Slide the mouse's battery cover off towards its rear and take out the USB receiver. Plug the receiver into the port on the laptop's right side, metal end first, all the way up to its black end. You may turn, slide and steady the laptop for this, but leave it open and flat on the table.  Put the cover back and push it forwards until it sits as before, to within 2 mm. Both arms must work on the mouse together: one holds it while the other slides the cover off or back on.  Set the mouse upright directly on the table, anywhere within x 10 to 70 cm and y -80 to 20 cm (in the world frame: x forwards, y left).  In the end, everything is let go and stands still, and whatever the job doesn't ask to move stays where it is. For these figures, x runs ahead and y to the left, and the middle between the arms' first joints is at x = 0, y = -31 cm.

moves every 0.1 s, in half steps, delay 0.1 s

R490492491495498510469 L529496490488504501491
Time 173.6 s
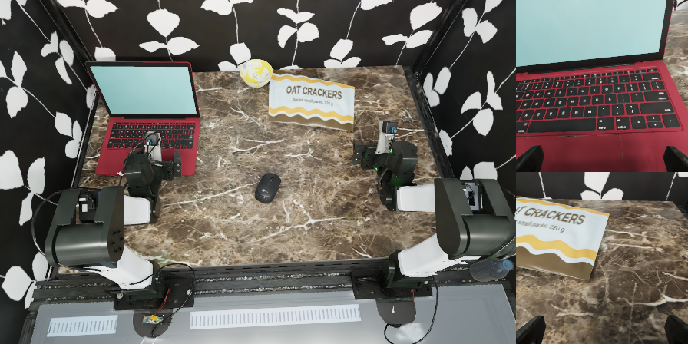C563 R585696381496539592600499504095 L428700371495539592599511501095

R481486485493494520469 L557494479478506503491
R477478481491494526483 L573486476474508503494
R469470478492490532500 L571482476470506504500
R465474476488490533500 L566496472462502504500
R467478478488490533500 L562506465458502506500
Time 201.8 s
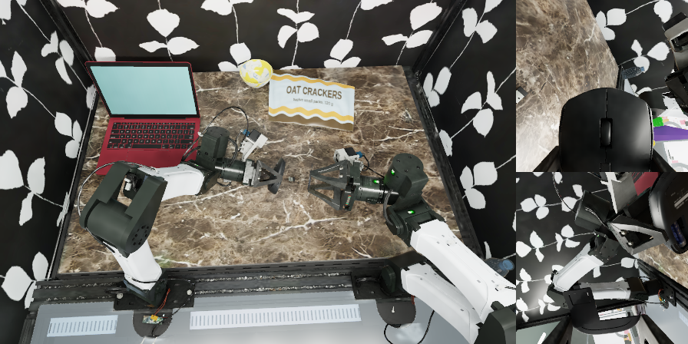C563 R530658327402509518505597478053 L515685340597522494518410461061

L495378510482484461490
L494376508482482461490
L492376508482482461490
L492376508482480463490
L489376509482476463490
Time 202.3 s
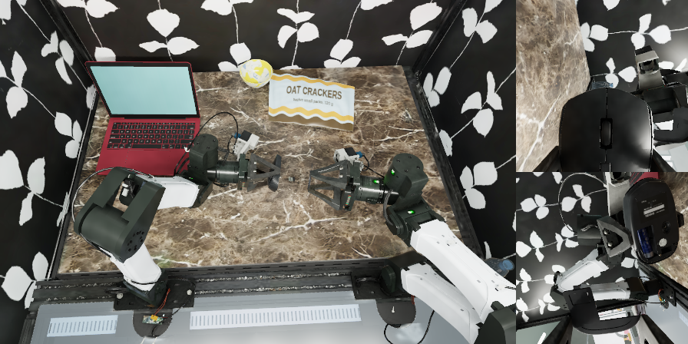C563 R530658327402509518505597478053 L514676339600508501508401492061

L490378507480476463490
L491394510494480470490
L495408512507486474490
L497422510519490481490
L498430508523492483490
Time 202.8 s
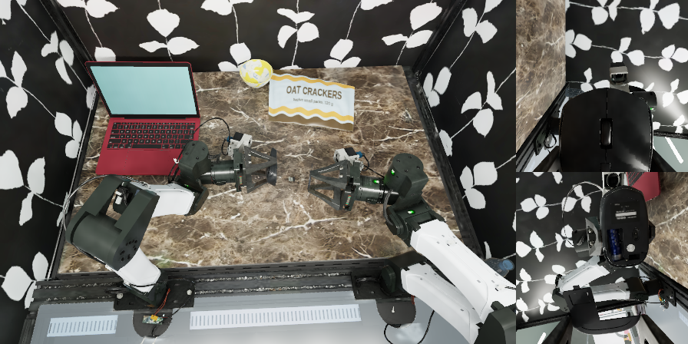C563 R530658327402509518505597478053 L512668340599500510498401515061

L498434506527492485490
L498434504529492486490
L500440504527494487490
L500456502521496489490
L500474504514498493490
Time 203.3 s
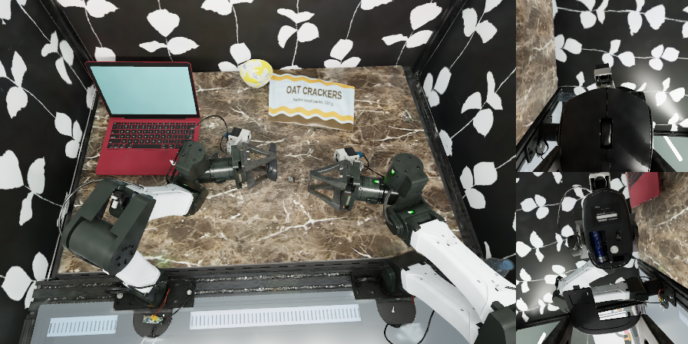C563 R530658327402509518505597478053 L512662340599494513493401507061

L500484504508500496490
L502492502
L502496504
hold
hold
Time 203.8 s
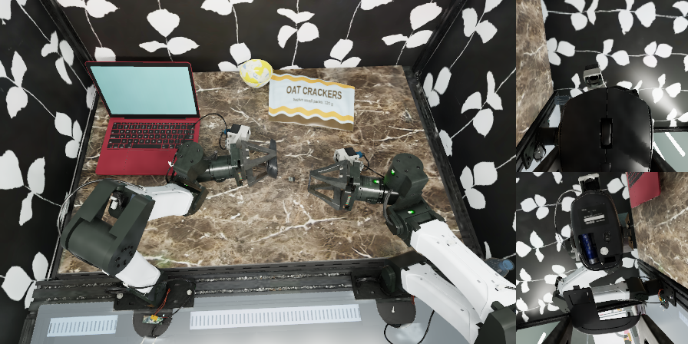C563 R530658327402509518505597478053 L512660340599492513491400504061

hold
L500506500
L500506500
L500506500
L500506500
L500506500
L500506500
L500506500
L502504500
L502504500
hold
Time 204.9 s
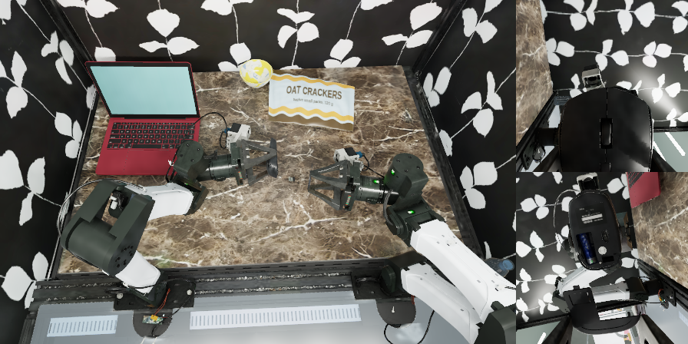C563 R530658327402509518505597478053 L512660341599492513491400504061

hold
hold
hold
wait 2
R475502509500490500500
R455502516500480500500
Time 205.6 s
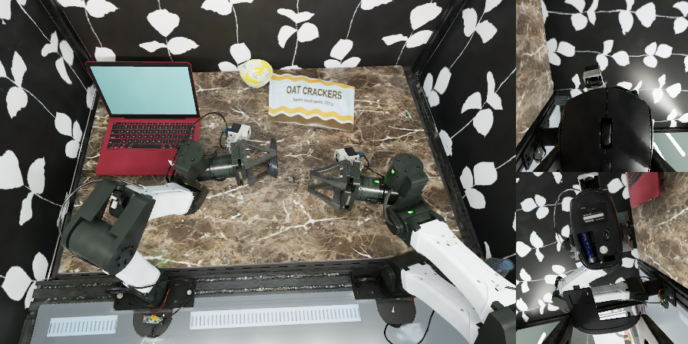C563 R529658327402509517505597478053 L512660341599492513491400504061

R455498516502482500500
R457500516504482500500
R465490508510484503500
R463486510512482505500
R467492508508484504500
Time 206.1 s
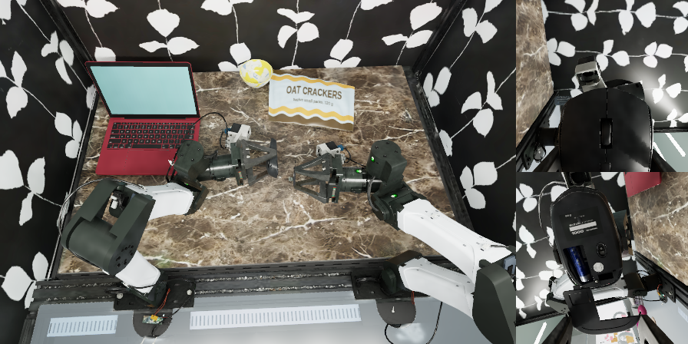C563 R520660331401511506510597476053 L512660341599492513491400504061

R480494501506488504500
R484494499506490504500
R486492499506492502500
R482494501504492502500
R482498501502492502500
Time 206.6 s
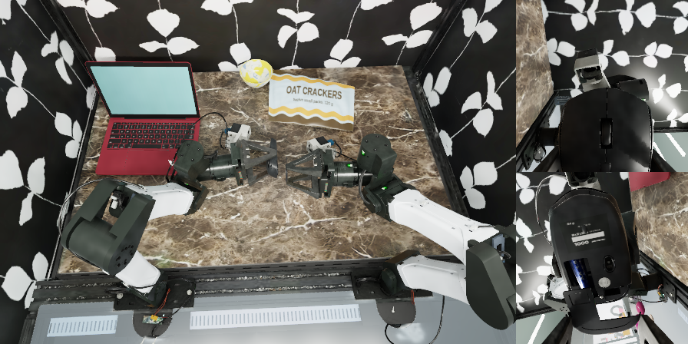C563 R516659332401510502510597478053 L512660341599492513491400504061

R482502503502492502500
R484502503502492502500
R490498501502494502500
R494496500
R498496498
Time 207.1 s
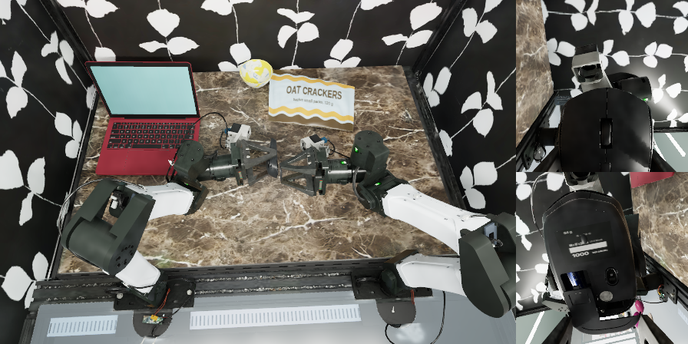C563 R514660333401510499510597479053 L512660341599492513491400504061

hold
hold
hold
hold
hold
hold
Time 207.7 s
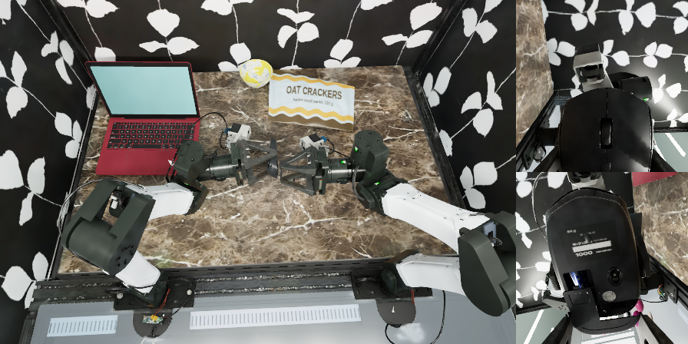C563 R513659333400510498510597479053 L512660341599492513491400504061

hold
hold
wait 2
R498502506498500498500
R495504510498498498500
R493504512
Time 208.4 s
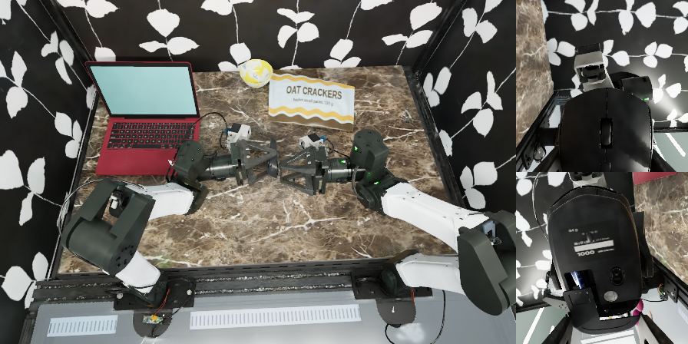C563 R513659333400509497510597480053 L512660341599492513491400504061

R495508510
R500506508
R502506508
R502504508
R502506508
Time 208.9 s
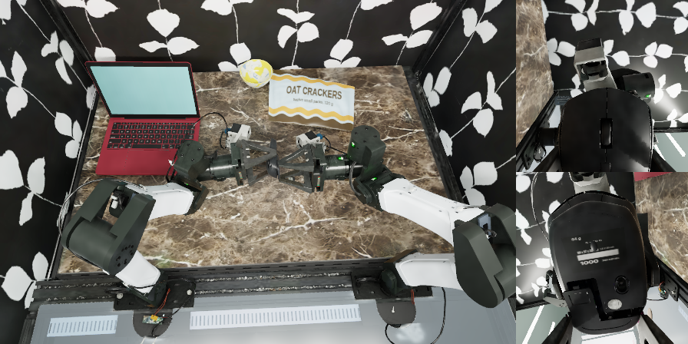C563 R512659334401509494510597480053 L512660341599492513491400504061

R502506508
R502508508
R502508506
R502506506
R502504504
R502504504
hold
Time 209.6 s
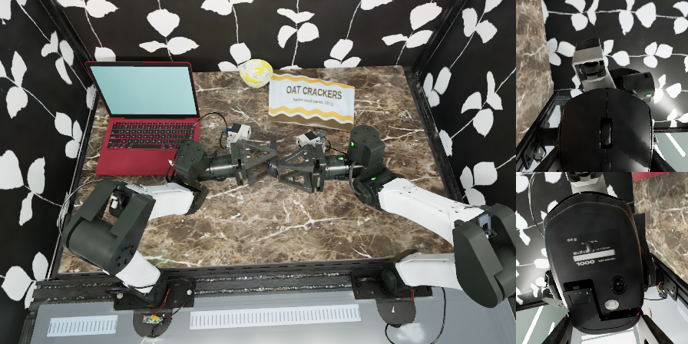C563 R512659334401510494511597479053 L512660341599492513491400504061

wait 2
R498500504
R498500508500504500500
R495500510
R495500514502506500500
R497500518502508500500
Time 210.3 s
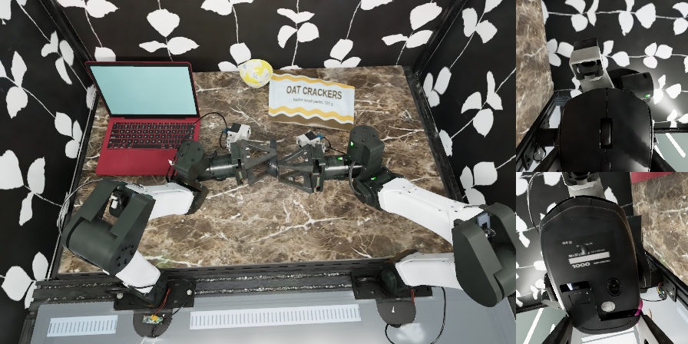C563 R512660334401510495511597478053 L512660341599492514491400504061

R499500520502508500500
R501500520500508500500 L500500494
R503500520500508500500 L500500494
R505500518500508500500 L500498494
R507500518500508500500 L502498494
